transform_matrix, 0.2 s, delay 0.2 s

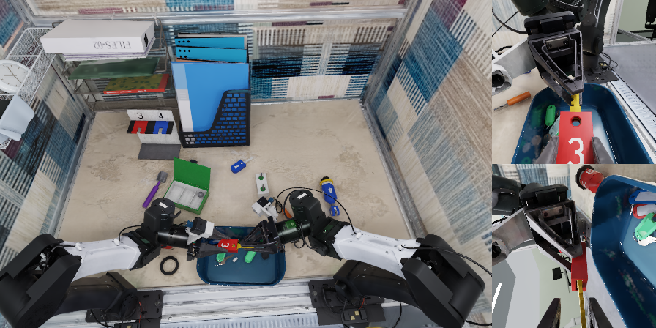R 107 -34 136, -18 95 -24, -5 -25 -97, 27. L 115 26 123, -18 -96 -19, -98 18 0, 30. Camera -148 -19 889, 56 -3 -83, -6 -100 0
right matrix: 0.983 -0.053 -0.176 0.107 0.158 -0.254 0.954 -0.034 -0.095 -0.966 -0.241 0.136; gripper: 0.027
left matrix: -0.037 -0.983 -0.180 0.115 -0.188 0.183 -0.965 0.026 0.981 -0.001 -0.192 0.123; gripper: 0.030

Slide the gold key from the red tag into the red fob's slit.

right matrix: 0.983 -0.064 -0.171 0.106 0.149 -0.261 0.954 -0.035 -0.106 -0.963 -0.247 0.132; gripper: 0.026
left matrix: -0.036 -0.983 -0.180 0.115 -0.188 0.184 -0.965 0.026 0.981 -0.001 -0.192 0.123; gripper: 0.000
